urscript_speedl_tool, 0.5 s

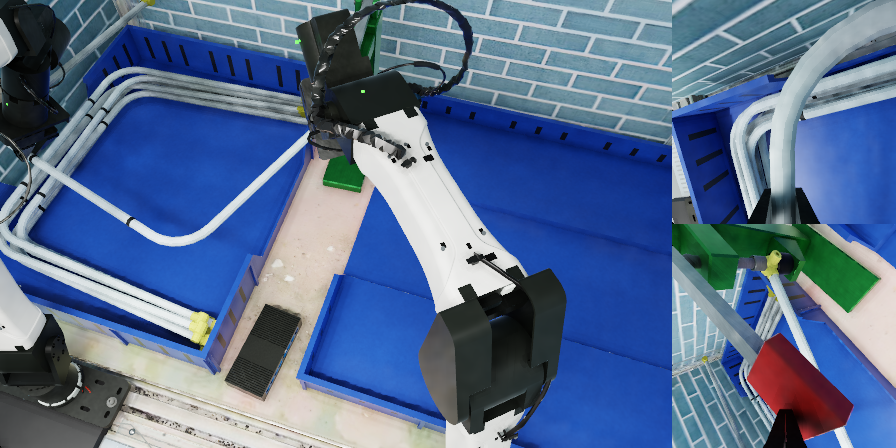R -21 532 506, -16 73 67, 23 69 -69, 0. L -503 623 522, -45 89 -9, 52 34 78, 13. Camera 800, -1 85 52, 100 1 0

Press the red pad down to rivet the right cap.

speedl(in_tool([-0.002, -0.006, 0.010, -0.07, -0.01, 0.01]), a=5) # right
rq_move(255) # right
speedl(in_tool([0.000, 0.000, 0.000, 0.00, 0.00, 0.00]), a=5) # left
rq_move(255) # left
